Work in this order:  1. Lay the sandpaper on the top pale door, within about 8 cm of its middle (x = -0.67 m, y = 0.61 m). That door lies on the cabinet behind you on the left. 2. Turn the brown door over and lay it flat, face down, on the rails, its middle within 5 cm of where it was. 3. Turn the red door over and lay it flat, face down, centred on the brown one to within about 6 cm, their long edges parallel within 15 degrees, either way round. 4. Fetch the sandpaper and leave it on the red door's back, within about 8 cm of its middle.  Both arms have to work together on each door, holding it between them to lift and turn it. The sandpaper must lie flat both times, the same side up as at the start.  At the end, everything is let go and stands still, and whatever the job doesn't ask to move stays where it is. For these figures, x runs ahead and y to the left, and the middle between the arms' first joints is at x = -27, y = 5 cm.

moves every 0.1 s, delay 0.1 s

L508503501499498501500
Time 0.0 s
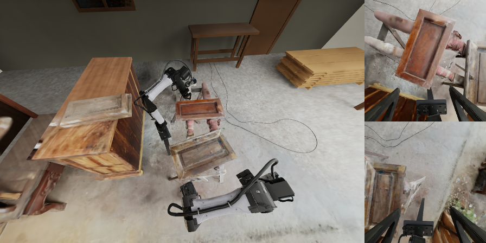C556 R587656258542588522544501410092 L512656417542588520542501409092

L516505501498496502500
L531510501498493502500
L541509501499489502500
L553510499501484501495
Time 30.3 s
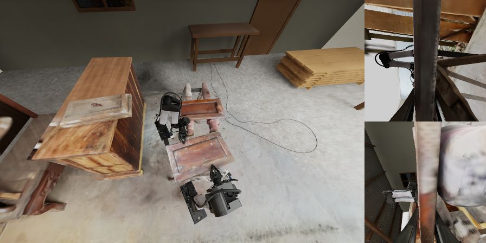C556 R557716294483512598496599487024 L503711332508505400487599504031

R493507499504496498500 L497514501499499506500
R493508499502497499500 L497512501499499507500
R494507499502498499535 L497508501499499509540
R495505499501499499535 L498505502499499510540
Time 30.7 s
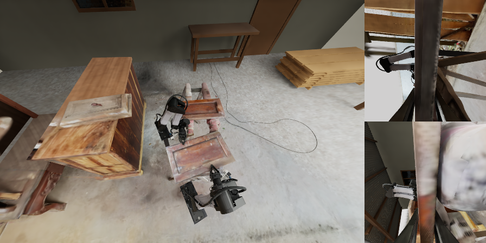C556 R556718294481509598498600490032 L503715332508505400490599504041

R496502500502499499518 L497504502499499507520
R497500500 L497504501500499505500
R497501500 L497503501500499504500
R497500500 L497503502500499503500
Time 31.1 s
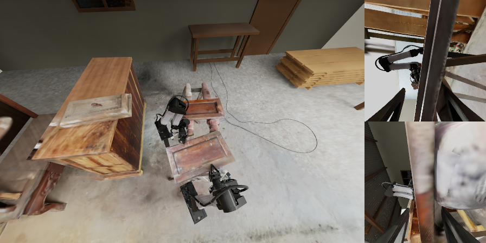C556 R556719294481509598500600491058 L503716332508505400485599504071

R502499492500503500500 L505501512500493505500
R506499484500507499500 L512500522501487506500
R515496473500514494500 L521498537502477515500
R526492465500520485500 L527494546503471519500
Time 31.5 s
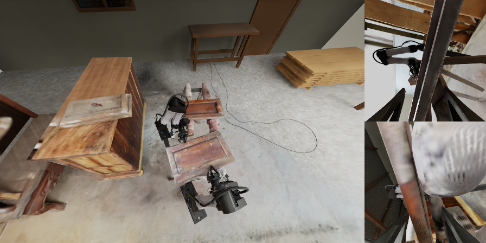C556 R555721290487510599486598488058 L506717338519507402467594500071

R525493466499519482500 L526492544506471515500
R520494471498516482500 L522495538508475512500
R516495483498509481500 L517497524508484505500
R513496491498504483500 L514498515508491498500
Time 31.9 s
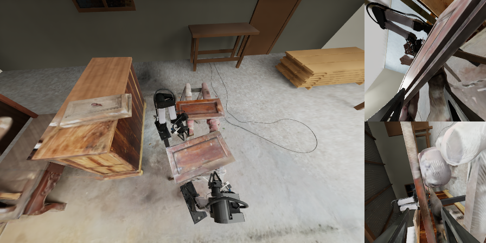C556 R559720281505511599486599490058 L510715348540515409448585492071

R510497496498502487500 L510499508506496496500
R510497496498501489500 L508499506504497496500
R510497496498502491500 L508497506504498495500
R510497496498502491500 L507497506503498495500
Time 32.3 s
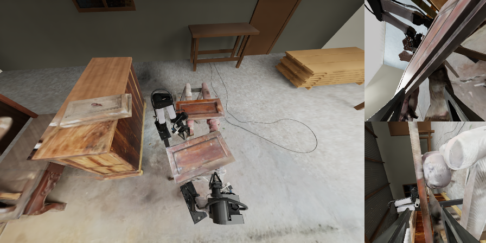C556 R560719280506511599492599490058 L512716350543519412447584492071

R509498497498501492500 L505497504503499496500
R505500499499501497500 L503498502502499497500
R504501499 L502498501
hold
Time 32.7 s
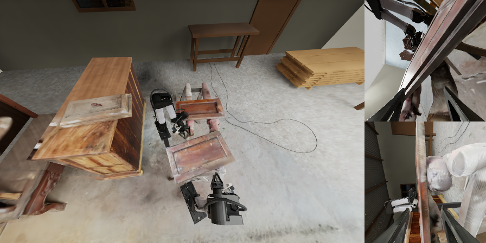C556 R563718279509511599503599489058 L513715351545520413451587494071

R497502500500500504500
R497501500500500504500
hold
hold
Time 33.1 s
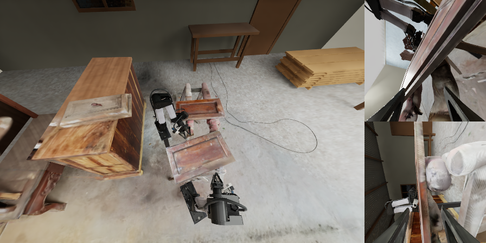C556 R562719279508512599498599488058 L514715351545520413451587494071

hold
R507496503500498499500 L503498503498499504500
R513492506500496498500 L507495506496497507500
R521483511501494497500 L516489513494495510500
R523477516501491498500 L522483518492493513500
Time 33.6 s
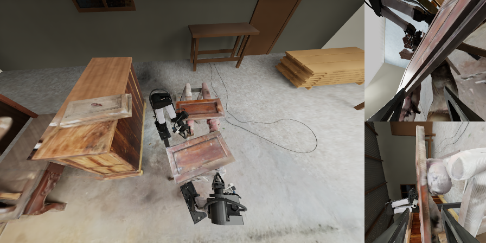C556 R565718280508512599500599488058 L514715352546520414447584491071

R527467523501488499500 L529477525491490517500
R529460529502487497500 L532473530490488521500
R530451537502485494500 L535473538491484524500
R526446543502484497500 L537475544492481526500
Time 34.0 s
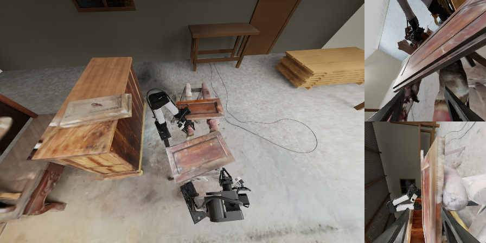C556 R575708287496511599505599489058 L523708361552522417431568476071

R521447552500483498508 L535479549495479527500
R517450558499482498508 L533482552496478529500
R509460566496482500508 L529488555498477529500
R505472570495483499505 L527494558500476530500
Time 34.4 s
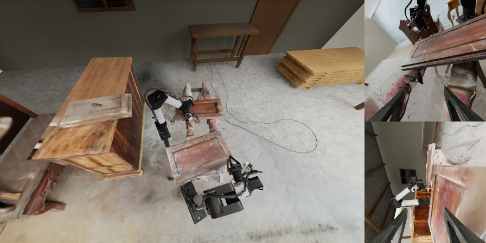C556 R583689304477511597512599491066 L533700376560534428422543455071

R497487575492484500507 L521502560501476532505
R492495577490484501500 L518505562502476532505
R486504578490485500506 L513507565503476531500
R483510578491486498500 L509509566504476532500
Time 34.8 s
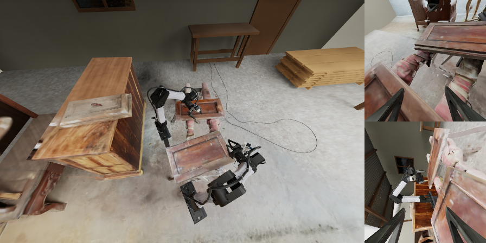C556 R582682328458518589517598489075 L539698395562555443426517435075

R477517576490487498506 L504511567504475532500
R474522574490488498500 L501513568505475532500
R470527571490489497506 L496515569506475532500
R467530569491490497500 L492516569507475532500
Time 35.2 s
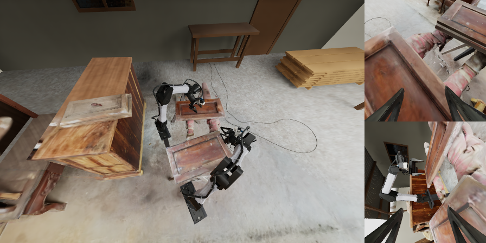C556 R574684353445526579523596485082 L541698415552575460442497418075

R465532564491492497500 L488518568507474531500
R464534559491493497500 L485518567508474530505
R465534552492495497500 L482518561507476528500
R467534547493496497500 L481518556507477526500
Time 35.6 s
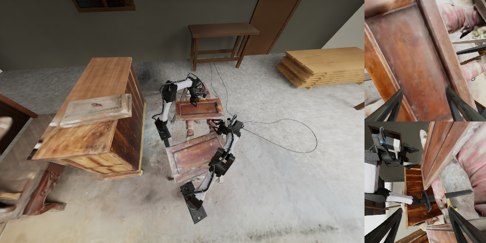C556 R563692373438534571530594482085 L538701436535591476468487406078

R469532540494497498500 L482517549507480523500
R471530535494498498500 L483516543507482521500
R474528528494498499500 L485514536506485518500
R476526524495499499500 L486513531506487515500
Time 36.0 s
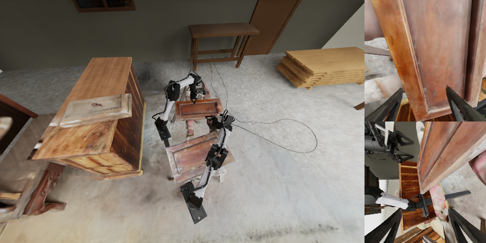C556 R554699386436538567535592481085 L533704450517598487491489401079

R480523518496499499500 L488512524505489512500
R483520515496499499500 L490511518503492510500
R488515511 L493510511502495507500
R490514507 L496510507501497505500
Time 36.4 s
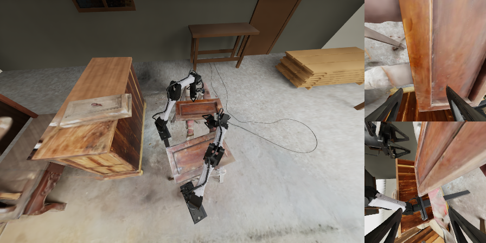C556 R549703391436541565537591480085 L529705457508599494503494400079

R492513505497500501500 L497509504500499504500
R492513504497500501500 L497509502499500504500
R492513504497500501500 L498509502499500503500
R491513504 L499509503
